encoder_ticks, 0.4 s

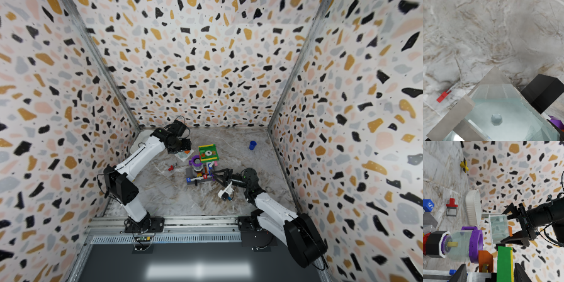R joints 24 55 14 36 -50 -92, 194 -79 206, 28 96 -6, 4 5 100, 45. L joints -30 101 101 -66 -8 -36, 363 116 225, 42 -9 -90, 9 -98 14, 86. Camera -138 -48 898, 64 -2 -77, -1 -100 1
2321,2674,2202,2458,1479,1001,45,1702,3201,3196,1292,1957,1634,86

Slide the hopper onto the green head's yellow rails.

2322,2670,2212,2468,1480,1007,46,1630,3095,3164,1232,1940,1548,45
